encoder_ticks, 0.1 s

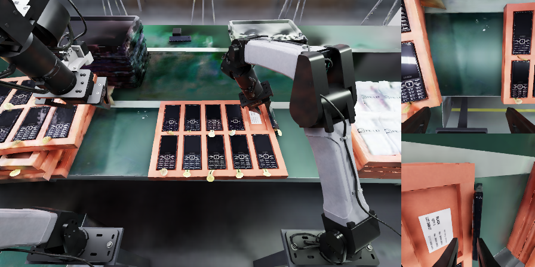R joints 25 137 120 -86 31 26, 413 -214 61, 2 -54 -84, 3 -84 54, 25. L joints -8 75 81 -76 -2 -8, 270 279 218, 32 0 -95, -1 -100 0, 91. Camera -64 0 537, 61 1 -79, 1 -100 0
2327,3606,3417,1070,2396,2345,25,1953,2905,2966,1180,2028,1962,91

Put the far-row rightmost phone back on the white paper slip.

2332,3616,3423,1025,2435,2377,24,1953,2905,2966,1180,2028,1962,92
